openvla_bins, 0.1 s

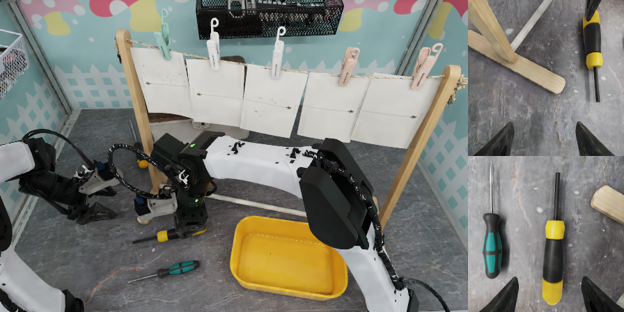R -123 158 705, -30 71 64, -28 -71 65, 66. L -300 118 734, 62 38 69, 29 70 -65, 66. Camera 698, 0 -67 -75

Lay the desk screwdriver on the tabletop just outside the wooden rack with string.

128 129 129 128 129 129 183 128 128 128 128 128 128 183
